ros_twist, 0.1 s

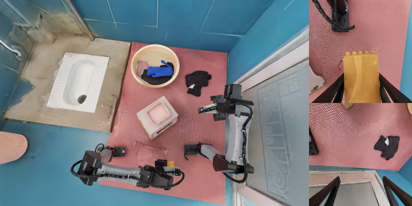R 246 -354 251, 20 -3 -98, 98 9 19, 93. L -89 -69 123, 1 -47 -88, -100 0 -1, 65. Camera 87 -14 975, 27 1 -96, -3 -100 -2

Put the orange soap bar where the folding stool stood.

right_twist: {linear: {x: 0.000, y: 0.000, z: 0.000}, angular: {x: 0.00, y: 0.00, z: 0.00}}
right_gripper: {position: 0.092}
left_twist: {linear: {x: -0.110, y: 0.001, z: -0.094}, angular: {x: -0.01, y: 0.00, z: -0.27}}
left_gripper: {position: 0.024}
